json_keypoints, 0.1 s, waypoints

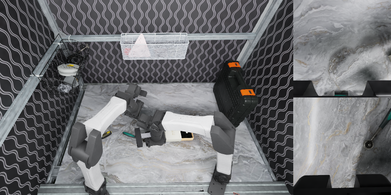R 186 -30 73, -4 8 -100, 100 8 -4, 8. L 334 104 123, 35 -22 -91, -51 -86 1, 27. Camera -143 86 874, 64 -7 -77, -12 -99 -1
{"right": {"points": [191.2, -39.1, 192.9, 172.0, -30.7, 73.9, 199.8, -28.4, 72.9]}, "left": {"points": [292.5, 130.5, 232.0, 322.2, 84.0, 122.9, 346.5, 124.8, 122.4]}}

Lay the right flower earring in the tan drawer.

{"right": {"points": [212.0, -90.1, 185.4, 201.2, -77.2, 66.1, 221.2, -78.1, 65.9]}, "left": {"points": [291.7, 130.7, 231.2, 321.0, 83.7, 122.0, 345.7, 125.3, 121.5]}}
